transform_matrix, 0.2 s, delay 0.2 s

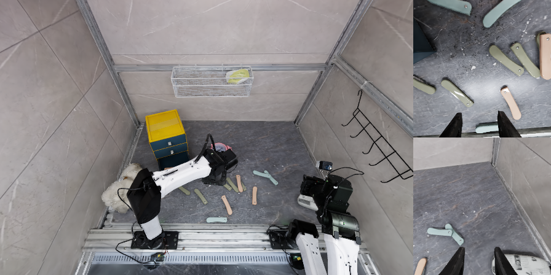R 190 -355 228, 83 -22 -51, -25 -97 0, 33. L 225 42 135, 22 0 -98, -12 -99 -3, 38. Camera -135 70 875, 65 1 -76, 0 -100 -1
right matrix: 0.491 -0.255 0.833 0.190 -0.128 -0.967 -0.220 -0.355 0.862 0.001 -0.508 0.228; gripper: 0.033
left matrix: 0.969 -0.120 0.218 0.225 -0.123 -0.992 0.002 0.042 0.216 -0.029 -0.976 0.135; gripper: 0.038

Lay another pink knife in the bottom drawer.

right matrix: 0.491 -0.254 0.833 0.190 -0.128 -0.967 -0.220 -0.355 0.862 0.001 -0.507 0.228
left matrix: 0.918 0.329 0.221 0.143 0.315 -0.944 0.098 -0.022 0.241 -0.020 -0.970 0.073; gripper: 0.040
